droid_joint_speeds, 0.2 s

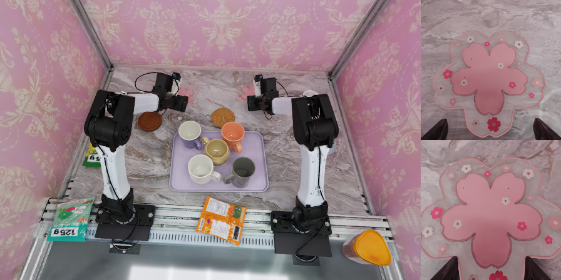R joints 14 128 79 3 -1 -1, 536 -176 14, 66 17 -73, 24 -97 0, 63. L joints -13 118 71 -2 2 2, 497 182 45, 63 -18 -75, -28 -96 -1, 83. Camera -151 -1 841, 49 3 -87, 5 -100 0

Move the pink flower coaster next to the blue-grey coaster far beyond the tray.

[0.00, 0.00, 0.00, 0.04, 0.00, 0.00, 0.35, 0.00, 0.00, 0.00, 0.00, 0.00, 0.00, 0.13]
